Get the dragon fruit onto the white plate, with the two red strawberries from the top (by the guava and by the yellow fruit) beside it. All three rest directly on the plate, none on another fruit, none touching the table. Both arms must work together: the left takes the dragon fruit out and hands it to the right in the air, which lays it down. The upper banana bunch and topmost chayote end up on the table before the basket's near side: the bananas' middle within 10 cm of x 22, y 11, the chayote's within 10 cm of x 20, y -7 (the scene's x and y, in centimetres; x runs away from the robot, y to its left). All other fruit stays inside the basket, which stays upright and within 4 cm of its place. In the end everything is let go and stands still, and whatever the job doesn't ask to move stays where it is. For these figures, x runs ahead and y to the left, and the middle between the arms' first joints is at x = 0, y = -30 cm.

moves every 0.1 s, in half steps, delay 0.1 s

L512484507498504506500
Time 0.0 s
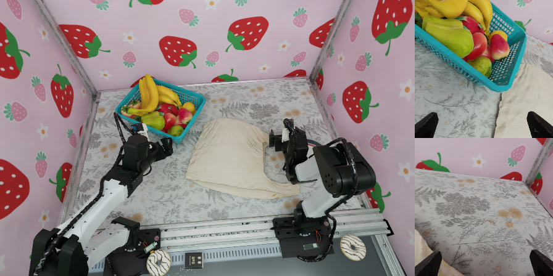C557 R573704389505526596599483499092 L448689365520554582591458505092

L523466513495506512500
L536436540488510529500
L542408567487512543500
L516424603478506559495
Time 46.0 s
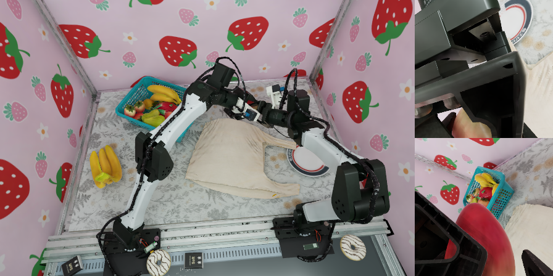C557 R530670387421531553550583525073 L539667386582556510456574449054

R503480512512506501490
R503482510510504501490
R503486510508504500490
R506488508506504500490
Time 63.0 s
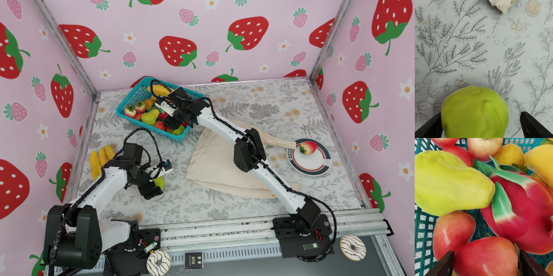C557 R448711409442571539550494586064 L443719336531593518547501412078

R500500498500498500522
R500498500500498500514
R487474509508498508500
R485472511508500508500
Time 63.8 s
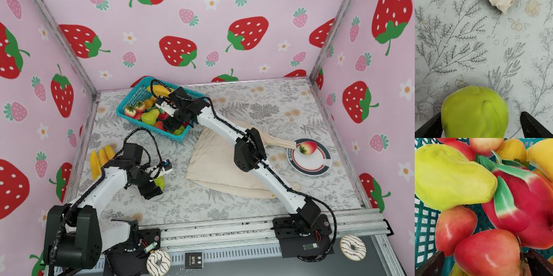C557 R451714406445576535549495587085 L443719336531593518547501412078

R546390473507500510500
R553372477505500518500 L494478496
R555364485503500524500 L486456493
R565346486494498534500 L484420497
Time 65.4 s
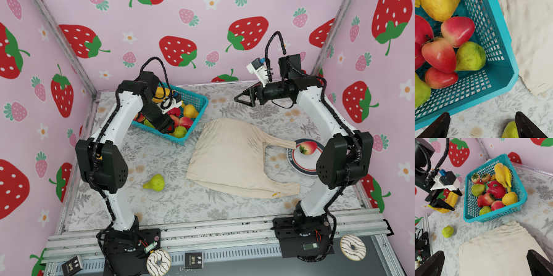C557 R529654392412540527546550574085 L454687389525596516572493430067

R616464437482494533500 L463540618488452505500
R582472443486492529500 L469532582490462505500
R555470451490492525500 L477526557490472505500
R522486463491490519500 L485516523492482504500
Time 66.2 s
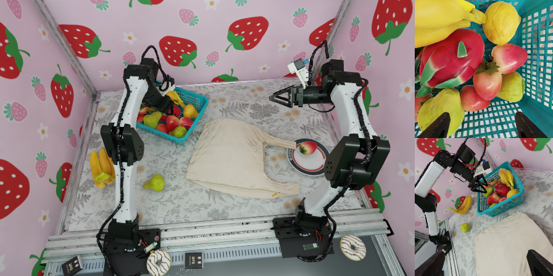C557 R548648384408529526539560570085 L449693407520597515586490449067

R498500492494496508500 L496504504
R498500496496498508500 L496504504
L498504504
L500504504
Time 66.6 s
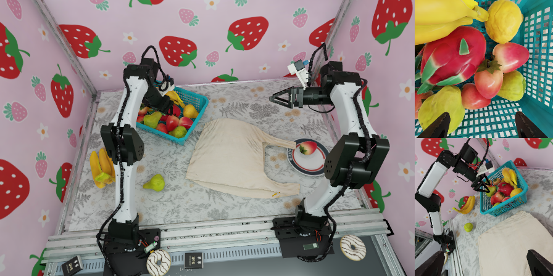C557 R548648383407526524535562570085 L448693407518597516587492451067

L502504502
hold
hold
R500504500
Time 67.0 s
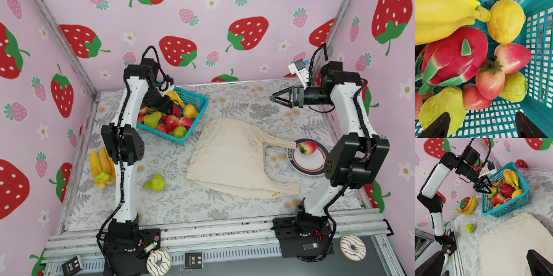C557 R548648383406525524535563570085 L448694407518597515587492451067

R500504500
hold
hold
hold
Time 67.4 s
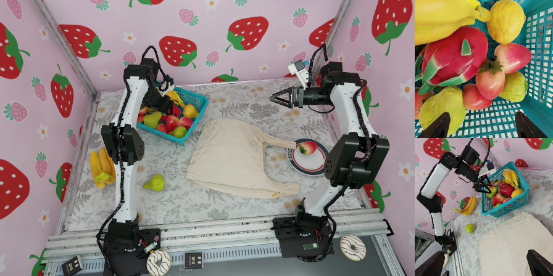C557 R548648383406525524535563569085 L448694407518597515587492451067

hold
hold
L508518500496494498495
L514536499492488494495
L524562499489480491494
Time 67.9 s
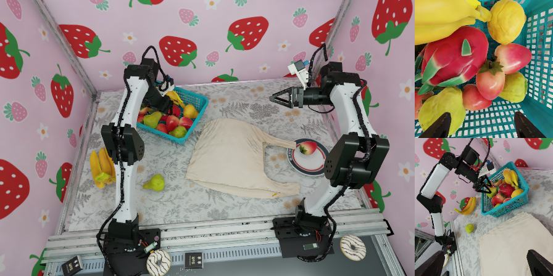C557 R548649384406525524535563569085 L448696407518597514588491453063

L532574500489476487500
L538566508497480488500
L541558517503488490500
L537536522509494491500
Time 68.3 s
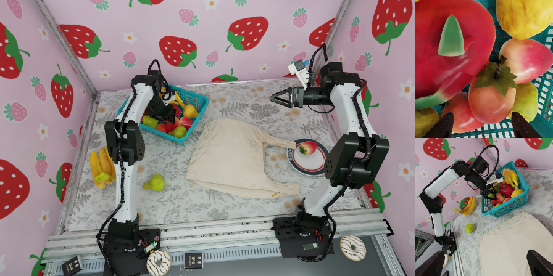C557 R548649384406525524535563569085 L450711405519598506592485464060

L529526524510496493500
L521518515506498494500
L515508509504500496500
L514500507504500496495
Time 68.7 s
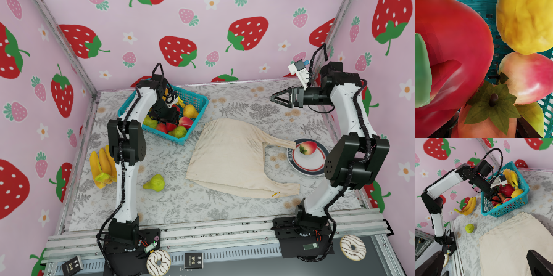C557 R548648383406525524535563569085 L452715407520598509593485465060

L514500507504502496495
L514500505504502496490
L512500505504502496490
L510500503502502498490
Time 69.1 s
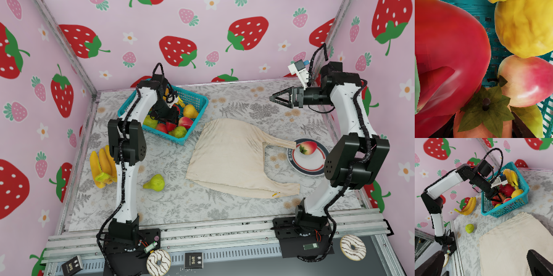C557 R548648383406525524535563569085 L453715408521597510592484465049

L506496500502500498490
L506496500502500498490
L506496498500500498490
L504494498500500498495
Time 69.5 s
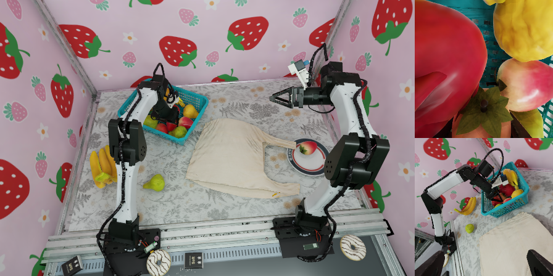C557 R548648383406525524535563569085 L453716408521597511592484465046

L504494496500500498495
L504494498500500498495
L504494496500500498505
L504494496
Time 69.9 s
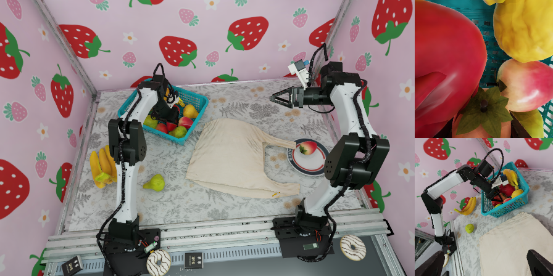C557 R548648383406525524535563569085 L453716408521597511592484465046

L504494496
L504494496
L502494496
L504494496500502500514
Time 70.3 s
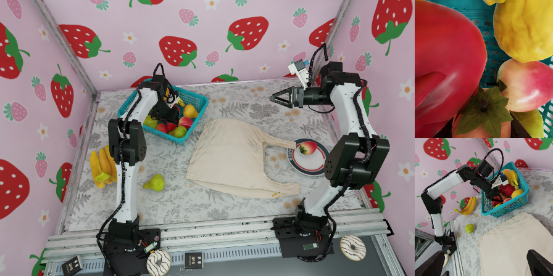C557 R548648383406525524535563569085 L453716408521597511592484465046

L502494498500502500510
L502494498500500500506
L494496502
L492496502
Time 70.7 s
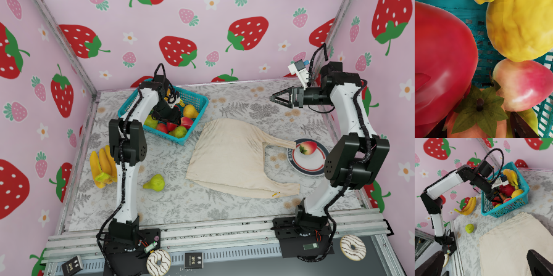C557 R548648383406525524535563569085 L455715408522597511592483465057

L492496502
L492496502
L494504502
L496510502
L496514502
L498514504
L498510506
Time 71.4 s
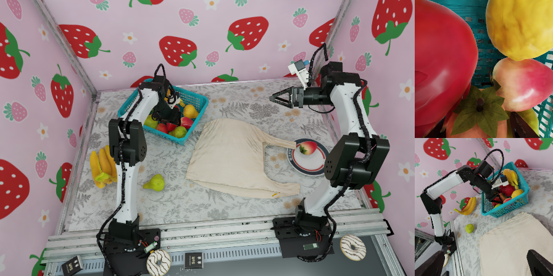C557 R548648383406525524535563569085 L455716407522597511592483465057

L498508506
L498510506500500502495
L498510506500500502495
L498508506500500502490
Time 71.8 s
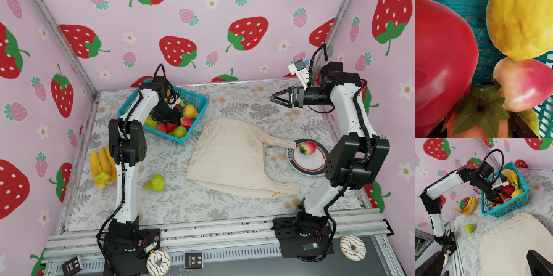C557 R548648383406525524535563569085 L455716407522597511592483465052

L498508506500500500490
L500508506500500500490
L500508506500500500490
L500508504500500500490
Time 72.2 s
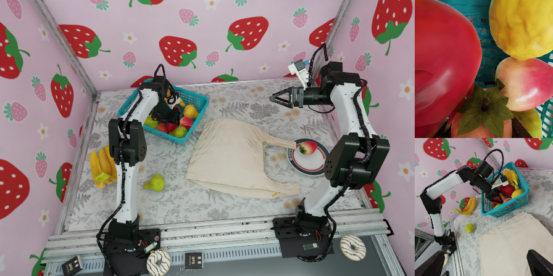C557 R548648383406525524535563569085 L454716407521597511592484465046

L500508504500500500495
L500510502500500500495
L500510502500500500495
L500510502500500500505
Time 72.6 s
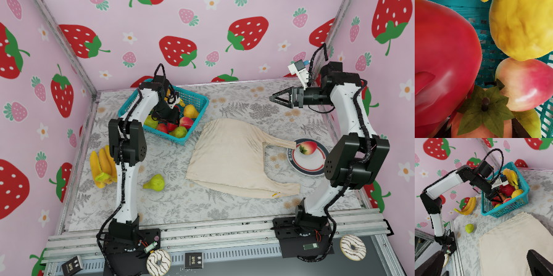C557 R548648383406525524535563569085 L454716408521597511592484465046

L500510502
L500508500
L500506500
L500506498
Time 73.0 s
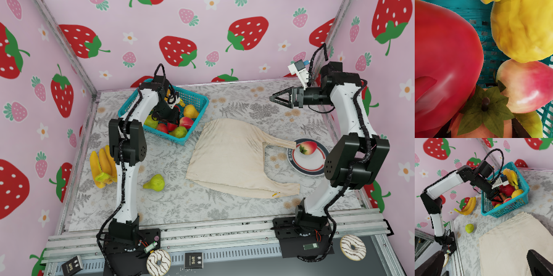C557 R548648383406525524535563569085 L454716408522597512592484465046

L500506498
L500506498
L500504498
L500504498
L500504498
L500504498
L500504498
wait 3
R496504500510498495506 L500486498
R492508500523496491506 L500468500502500500500
R484516497543492485500 L500452500504500498500
R478518499563490478500 L500436502506500498500
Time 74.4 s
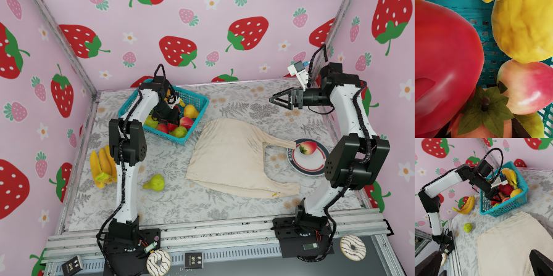C557 R548650383407527525536558573091 L454716408521597512592484465046

R470520500582484471500 L500414502510500499500
R470518506594482468500 L500396504512500497500
R471520514600482464500 L500372500516500497500
R471522516602482462500 L502350498518500495500
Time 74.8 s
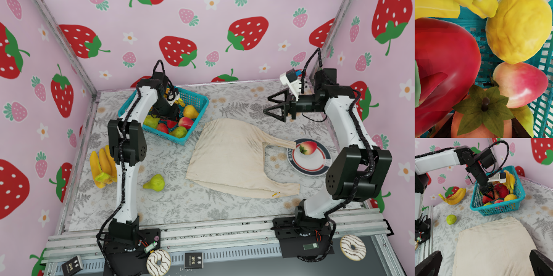C557 R542655379408530527534523591091 L455709410522596515592484464046

R471522516603482460500 L525340487519502485500
R471518516605482460500 L548338475521504477500
R475514519596482462500 L587348453516508463500
R477510519590484463500 L618346443517512453500
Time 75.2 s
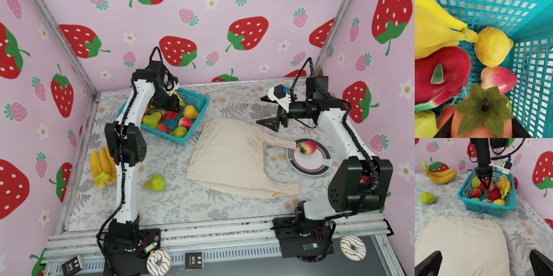C557 R537661377411534531524476594091 L460694410530593521590479461046

R485504521574488470500 L640354438515518443500
R489502519559490478500 L648362443514520439500
R495496520541496486500 L654378445510524434500
R495494516527498492500 L657390447506526432500
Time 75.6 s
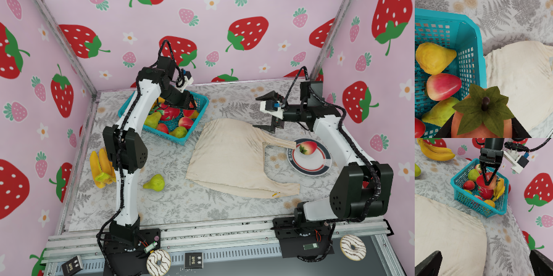C557 R535663378413535535513449585091 L483681401555581519578458453046

R497492512518500495500 L662404442502532434500
R497490510512500497500 L664408440500534434500
R497490510510500499500 L650414445500534438500
R498490508508500498500 L635432450497534444500
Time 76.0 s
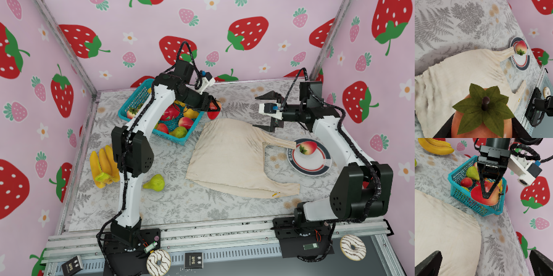C557 R535663379414536536512445582091 L508676392577563505555437445046

R498490508508500500500 L600448466497528456500
R498492506 L576464477496522466500
R498494504 L543464489499512478500
L522450495505506482500
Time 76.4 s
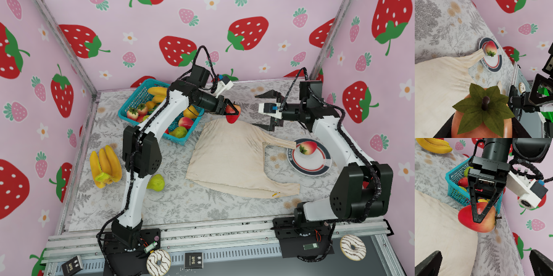C557 R534662380414534537511442580091 L522677388586551492538427444046

L510442499509504487500
L506444500509504487500
L504446498509504489500
L502452498509504491500
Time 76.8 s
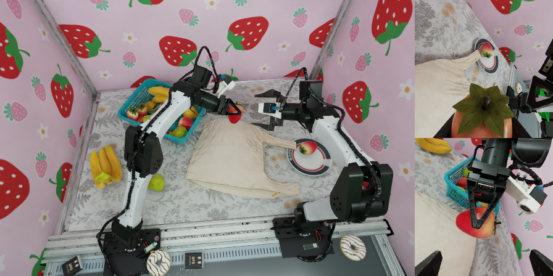C557 R534662380414534537511441580091 L523675388587548492536426443046

L502460498506502492500
L500472498504502494500
L498484498
L498488498
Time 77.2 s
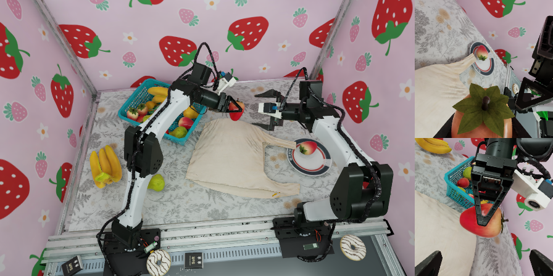C557 R534662380414534537512441580091 L524671388589546492533426442046

L498488500
L496490500
L496490500
L496490500
L498490500
L498490498
L498492498
L498492500
L498492500
L500498500
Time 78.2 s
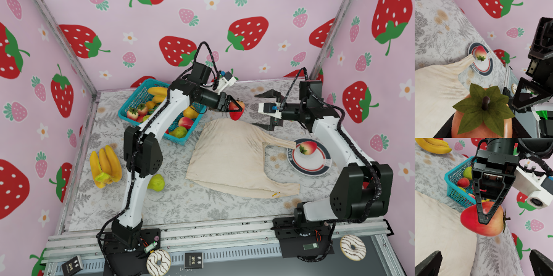C557 R534662380414534537512442580091 L524670387589545492532426441046

hold
hold
R484508505500500498500
R467514510502502496500
R447522521504504494500
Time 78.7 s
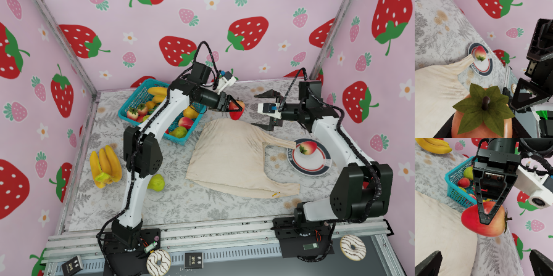C557 R532663379414535536510442581091 L524670387589545492532426441046

R436528534508506494500
R437530546508508496500
R441534555506510498500
R455526551504510498500
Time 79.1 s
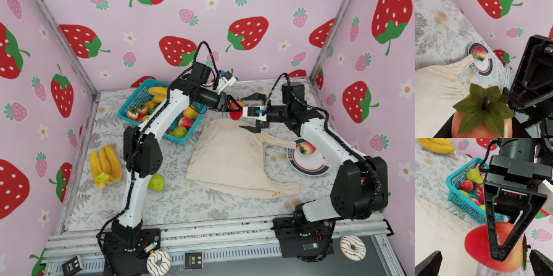C557 R520668381414537536508440580091 L524670387589545492532426441046

R463518546504510500500
R480506535504508500500
R490500527504506502500
R497494522506504502495
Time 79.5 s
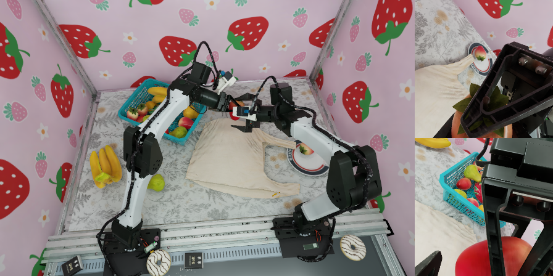C557 R516671385415537538510441580091 L524670387589545492532426441046

R499494520506504502495
R499496518504502500490
R499498516504502500490
R499498514502502500490
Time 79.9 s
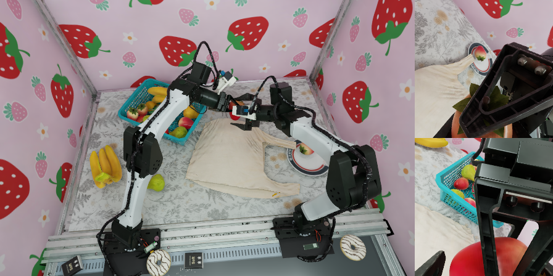C557 R516670386415536539511439579079 L523670387589545492532426441046

R499498510502502500490
R500498506500500500490
R500498502500500500490
R500500502500500500490
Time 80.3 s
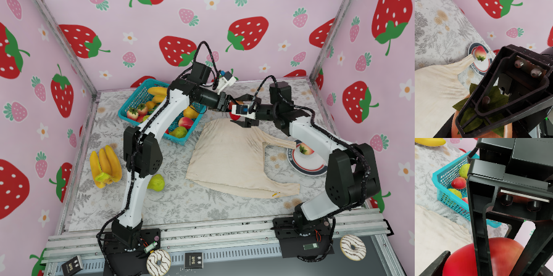C557 R516670387416536540511439578071 L523670388589545492532426441046

R500500500500500500490
R500500500500500500490
R500500500500500500495
R500500500500500500495 L500500500502500500516
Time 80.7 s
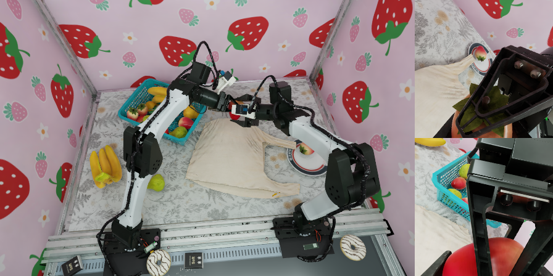C557 R516670387416536540511439578069 L523670388589545492532426441046

R500500500500500500495 L500500500502500500516
R500500500500500500505 L500500500500500502511
hold
R500496500
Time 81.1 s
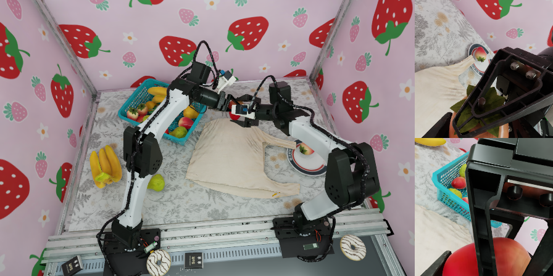C557 R516671387416536540511439578070 L523668388589544493531427439061

L498512498
L478504499496498504500
L458494501
L426478506500498504500
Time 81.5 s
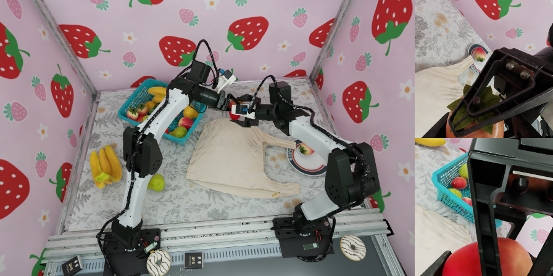C557 R516671387416536540511439578070 L523669388589545492532427440061

L399460508504496504500
R512502495492508500500 L385456515525490512500
R523508489482516499500 L385462517545486519500
R543518481468532500500 L395486518560484536500
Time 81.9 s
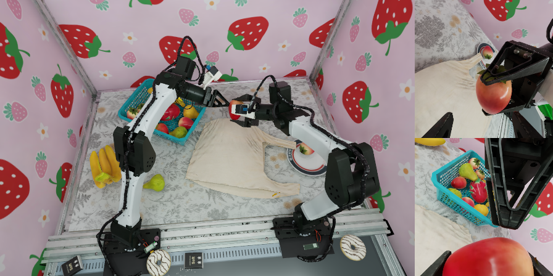C557 R516671387417537541513441580070 L505664392587550502539434436061

R560524472456544501500 L402510532569480548500
R580536467444558501500 L407528548572480560500
R590548465436568502500 L402540560572480568500
R596558464434576502500 L398540566569482578500
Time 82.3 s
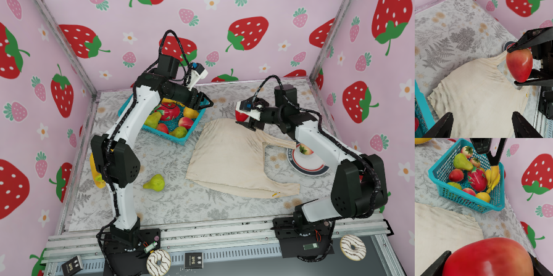C557 R525671384427545551533458585070 L492664394572565526556468423061

R599564460432580504500 L390534565565484584500
R601566460436584506500 L386532565557486590500
R600566462438588506500 L382530561550488595500
R601566460442590506500 L380538557540488599531
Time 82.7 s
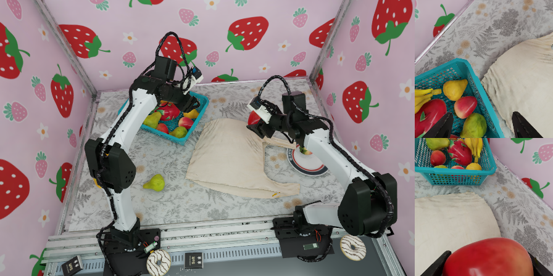C557 R538677380447560560565483574070 L478668402541577549562515423061

R601564460443592507500 L379544553532490600531
R603564456449594507500 L389552545520492595517
R603564454454596505500 L399562542511492589500
R603562454458596505500 L413580539503492578500
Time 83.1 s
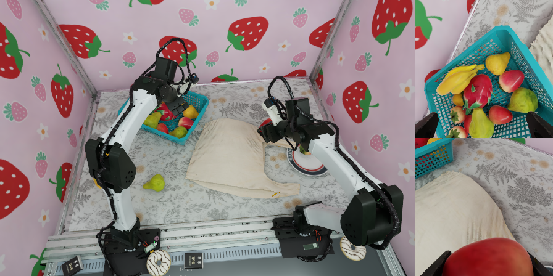C557 R551683375471573562591501541070 L462670407507579561549551429092

R603560454460598504500 L422598537498492572500
R603558454464600504500 L436608530495492556500
R601558452468600502500 L446608527497492542500
R601558450472600500500 L461596522500492526500
